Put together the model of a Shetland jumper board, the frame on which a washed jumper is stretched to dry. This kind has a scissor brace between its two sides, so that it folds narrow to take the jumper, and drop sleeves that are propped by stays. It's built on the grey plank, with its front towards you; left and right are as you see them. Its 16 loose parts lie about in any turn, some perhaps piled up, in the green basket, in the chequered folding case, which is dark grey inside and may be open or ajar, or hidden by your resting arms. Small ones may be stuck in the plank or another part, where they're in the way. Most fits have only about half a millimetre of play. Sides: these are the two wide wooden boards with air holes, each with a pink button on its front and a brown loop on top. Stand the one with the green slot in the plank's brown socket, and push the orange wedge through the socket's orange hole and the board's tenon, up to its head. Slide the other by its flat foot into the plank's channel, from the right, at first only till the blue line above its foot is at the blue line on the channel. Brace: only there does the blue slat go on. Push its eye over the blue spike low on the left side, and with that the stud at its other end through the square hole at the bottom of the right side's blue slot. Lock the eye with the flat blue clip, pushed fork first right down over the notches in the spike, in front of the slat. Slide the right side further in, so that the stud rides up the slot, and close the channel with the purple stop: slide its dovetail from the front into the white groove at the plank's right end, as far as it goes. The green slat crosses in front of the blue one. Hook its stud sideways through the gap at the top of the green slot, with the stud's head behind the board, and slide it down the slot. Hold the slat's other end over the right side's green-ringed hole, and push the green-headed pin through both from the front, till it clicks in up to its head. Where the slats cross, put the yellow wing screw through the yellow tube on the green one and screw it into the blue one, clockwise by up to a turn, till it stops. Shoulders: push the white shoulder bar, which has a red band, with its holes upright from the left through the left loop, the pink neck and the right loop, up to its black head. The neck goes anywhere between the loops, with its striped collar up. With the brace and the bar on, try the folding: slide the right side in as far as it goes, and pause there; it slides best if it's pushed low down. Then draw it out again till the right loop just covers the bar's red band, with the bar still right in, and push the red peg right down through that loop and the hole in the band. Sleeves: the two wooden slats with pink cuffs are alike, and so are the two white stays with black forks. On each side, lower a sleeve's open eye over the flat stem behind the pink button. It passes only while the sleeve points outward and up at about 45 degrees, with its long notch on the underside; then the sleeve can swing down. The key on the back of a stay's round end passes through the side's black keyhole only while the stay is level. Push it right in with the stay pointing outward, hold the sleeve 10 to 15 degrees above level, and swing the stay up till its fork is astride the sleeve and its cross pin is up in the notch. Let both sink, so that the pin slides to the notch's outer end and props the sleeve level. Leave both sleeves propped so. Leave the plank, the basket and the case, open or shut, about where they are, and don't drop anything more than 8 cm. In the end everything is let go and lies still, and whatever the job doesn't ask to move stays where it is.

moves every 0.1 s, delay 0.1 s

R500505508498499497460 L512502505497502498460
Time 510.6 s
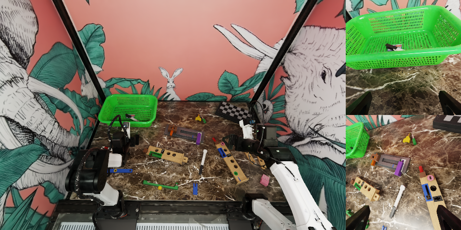C550 R572667349464568564591540509094 L435700379496543590599512498094

R499510515495497493460 L523504510494503496460
R500514523493496490468 L536505510490505495467
R499514528493494487488 L542504508488504494487
R500509525495495488494 L536506503488503494493
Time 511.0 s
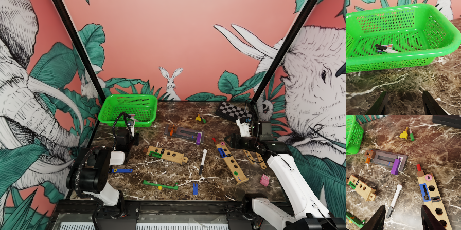C550 R572674354467576556593535507044 L446700382504548588599509491042

R499507523497494487500 L535508496486502495500
R499509522496493487500 L535507492485501496500
R498515523494493486500 L539505490485501496500
R500512515495495489500 L528502492489500497500
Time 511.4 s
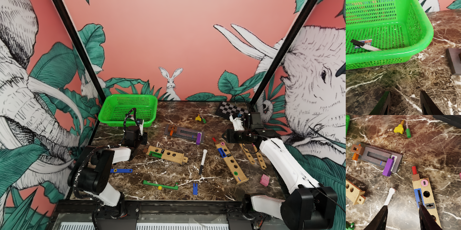C550 R571677361472582550596526511044 L457702381510558581599504485042

R499513514495494489500 L526502492488500498500
R499514514494493488500 L528502492487500500500
R497519520493492487500 L537500493486501500500
R498516513494494490500 L529502493489501500500
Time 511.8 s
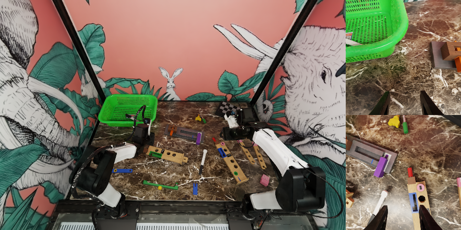C550 R571683366478587543597517515044 L468702378514566574598501481042

R498518511494493489500 L526507494487499502500
R498518511494493489500 L527508495485499504500
R496522516493491488500 L534503500485499504500
R496530515492491488500 L539498501485500504500
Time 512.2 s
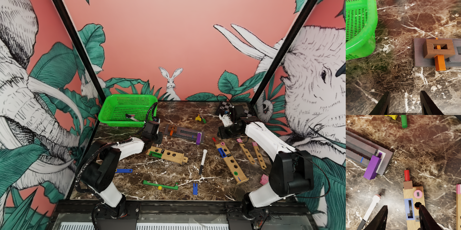C550 R570690371484592536598509520044 L480702377516574566597500477042

R497531513492492488500 L532499499486499504500
R497526511494493489500 L523502498486498505500
R497521509496494492500 L516506497488498505500
R498517508498495494500 L512508497489498505500
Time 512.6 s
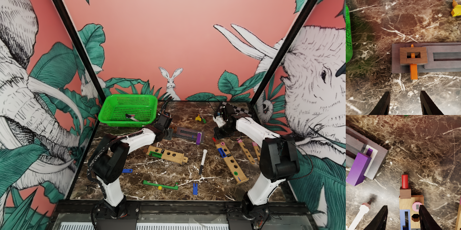C550 R569700375491596527597502526044 L493699380516580558597499474042

R498514507499496495500 L509508498491498505500
R498512507499497496500 L508506499493498504500
R497509506499497497500 L505504499495498503500
R497508505499498498500 L503505501496498503500
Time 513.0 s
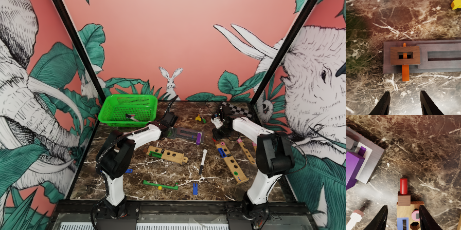C550 R569705376494597525596499528044 L497701380514584552597500474042

R497507505 L502506502497498502500
R497508505 L502508504498498502500
R497509504 L503508504498498502500
R497509503499498498500 L503505504
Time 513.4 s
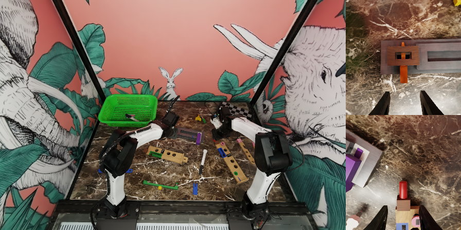C550 R569707377494597525596499529044 L498703380513586550597500474042

R497507501499498498500 L503502504
R498505500499498498500 L501500502
R498504499499498498500
R498504498498498498500
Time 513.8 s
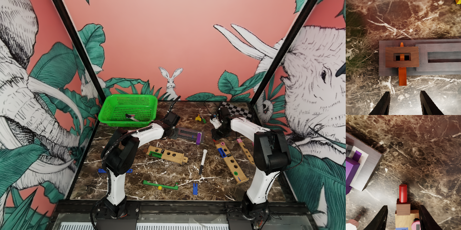C550 R568708378494596526596498529044 L499704381513586549597500475042

R498504497498498498500
R498504497498498499500
R499504497
R500503498
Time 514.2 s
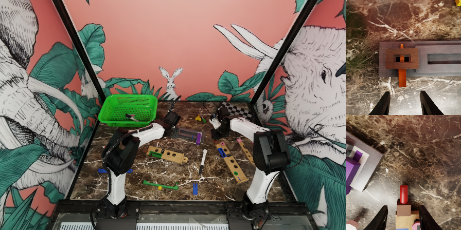C550 R568708378494596526595497530044 L499703381512586550597501476042

R500502498
hold
hold
hold
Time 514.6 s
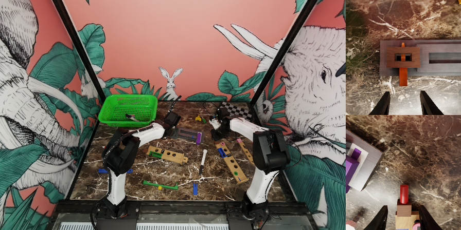C550 R568709378495597525595497531044 L499704381511586549597501476042

hold
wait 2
L500506506
L499511510
L498514513
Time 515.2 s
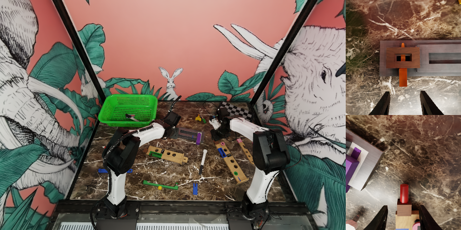C550 R568709377495597524595497531044 L499705381511587549597502476042

L500513513
L500508513
L501505513503501498500
L502503512503501498500
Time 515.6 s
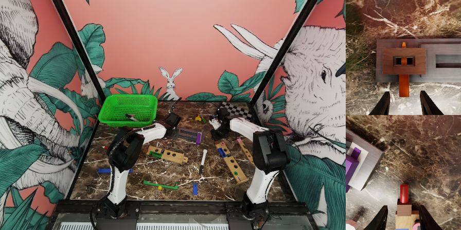C550 R568709377495597524595497531044 L499710383509587548597502477042

L502503510502501498500
L502504510
L501504510
L501503509
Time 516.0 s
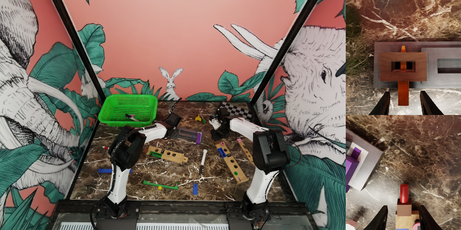C550 R568709377495597524595497531044 L499712385509587548597502477042

L500501507
L500499506502502498500
L500498505502502498500
L500498505
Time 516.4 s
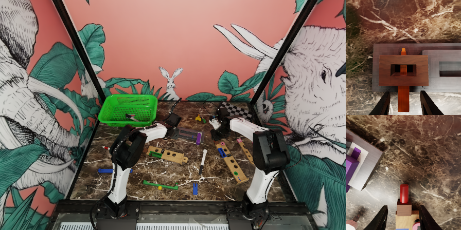C550 R568709377495597524595497531044 L500713386510587549597502477042

L500499504
L500500502
hold
hold
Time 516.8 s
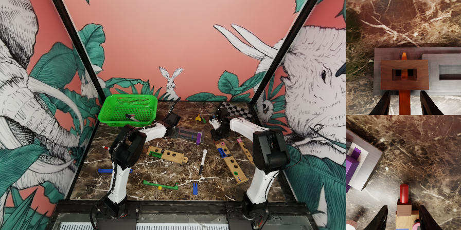C550 R568709377495597524595497531044 L500712387511586550597501476042

L499501498
L499502498
L498502498
L498502498
L498502498
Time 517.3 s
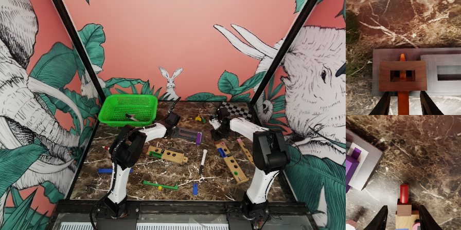C550 R568709377495597524595497531044 L500712387512586550597501475042

hold
hold
hold
hold
L500498500500500500460
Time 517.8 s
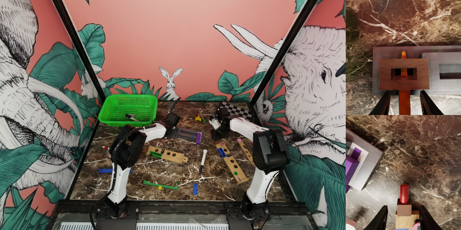C550 R568709377495597524595497531044 L500713387512586549597501475042

L500499500500500500460
L500498500500500500480
L502498500500500499487
L502498500500500500487
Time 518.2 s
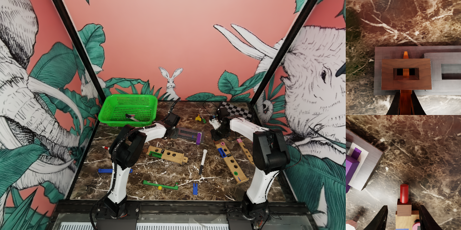C550 R568709377495597524595497531044 L499713387511586549597502476013

L502498500500500500487
L502498500
L502498500
L502498500
L501498500
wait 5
L501499501
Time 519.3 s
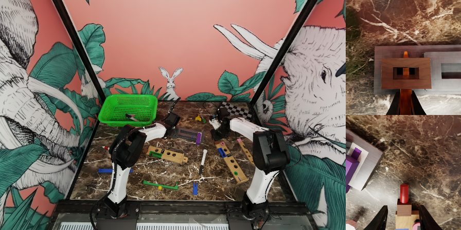C550 R568709377495597524595497531044 L499713387511587549597502475013

L501499501
L501499502
L501499502
L501499500
L502499498500499499490
L501499497
L500499497500498499490
L500499496
L500499495
